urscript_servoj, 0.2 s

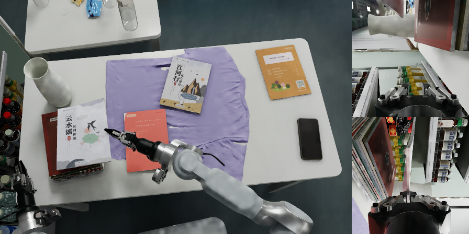R joints -39 70 -17 95 -60 6 -9, 535 157 148, 58 81 -9, 7 6 100, 5. L joints 91 -51 -41 -109 49 16 0, 500 464 108, 96 21 -18, -17 -4 -98, 26. Camera 185 -4 1133, 33 -7 -94, -20 -98 0
servoj([-0.6770, 1.2185, -0.3040, 1.6571, -1.0506, 0.1079, -0.1494]) # right
rq_move(239) # right
servoj([1.5916, -0.8885, -0.7199, -1.8940, 0.8634, 0.2845, 0.0024]) # left
rq_move(182) # left

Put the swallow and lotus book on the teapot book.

servoj([-0.6278, 1.3233, -0.3419, 1.6022, -1.0840, 0.0646, -0.1846]) # right
rq_move(255) # right
